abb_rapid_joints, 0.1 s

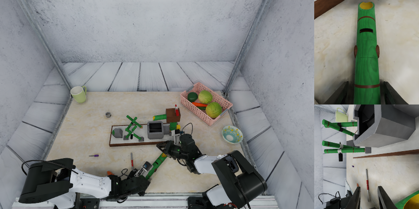R joints 27 83 17 37 -32 61, 261 -79 82, 44 80 -41, 0 -46 -89, 26. L joints -80 93 29 11 -26 -29, 130 -6 15, 53 -45 -72, -66 -75 -2, 54. Camera -127 -64 881, 65 0 -76, -1 -100 0
T_ROB_R: MoveAbsJ [26.6,82.8,17.2,36.9,-31.8,61.5], vmax, fine, tool0;
T_ROB_R: g_MoveTo 25.6;
T_ROB_L: MoveAbsJ [-79.7,92.8,28.7,10.6,-26.2,-29.1], vmax, fine, tool0;
T_ROB_L: g_MoveTo 53.8;

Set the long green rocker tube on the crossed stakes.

T_ROB_L: MoveAbsJ [-78.9,93.1,29.8,11.3,-26.0,-28.6], vmax, fine, tool0;
T_ROB_L: g_MoveTo 53.9;
